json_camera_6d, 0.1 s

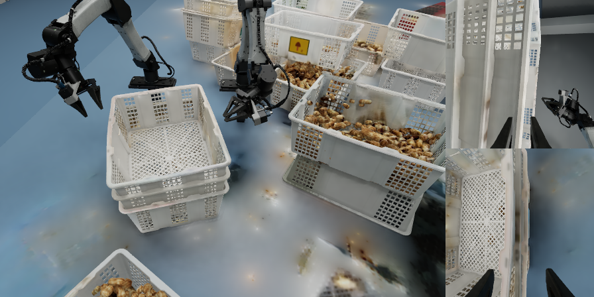R -433 -128 978, 43 86 27, -90 42 7, 55. L 15 -109 1012, -76 59 -28, -21 -63 -75, 19. Camera 911, 0 -73 -68
{"right": {"position": [-0.433, -0.128, 0.978], "rotation": [0.056, 0.271, -0.961, -0.903, 0.425, 0.067], "gripper": 0.055}, "left": {"position": [0.015, -0.109, 1.012], "rotation": [0.621, 0.507, -0.598, -0.212, -0.626, -0.750], "gripper": 0.019}}

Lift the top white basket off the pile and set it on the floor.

{"right": {"position": [-0.405, -0.108, 0.976], "rotation": [0.051, 0.236, -0.970, -0.914, 0.403, 0.050], "gripper": 0.055}, "left": {"position": [0.005, -0.118, 1.039], "rotation": [0.480, 0.616, -0.625, -0.036, -0.698, -0.715], "gripper": 0.014}}
